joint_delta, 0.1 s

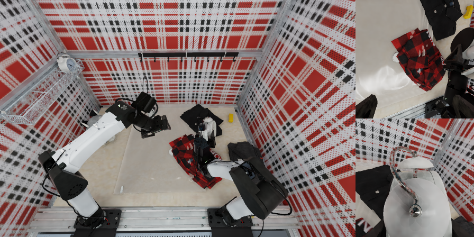R joints 30 90 29 49 52 -11, 384 -243 161, 91 -39 -14, -32 -88 35, 57. L joints -37 105 109 -66 12 -47, 331 14 254, 25 -44 -86, 5 -88 47, 92. Camera -48 -67 793, 65 0 -76, -1 -100 -1

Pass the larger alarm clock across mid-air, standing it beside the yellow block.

R432522523468458516459 L500501501497500501501
